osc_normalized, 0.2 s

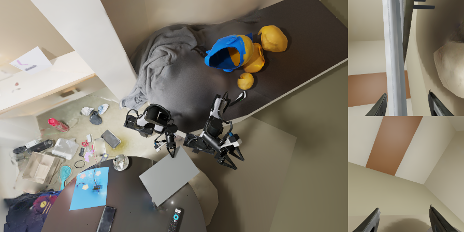R -129 -370 407, -49 -86 17, -74 51 45, 66. L -140 -66 11, -89 -44 -15, 13 8 -99, 55. Camera -290 -124 1223, 33 10 -94, 30 -95 0

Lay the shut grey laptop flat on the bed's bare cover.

[0.000, 0.000, 0.000, 0.000, 0.000, 0.000, -0.46, -0.072, 0.051, -0.002, 0.046, 0.007, -0.025, -0.20]
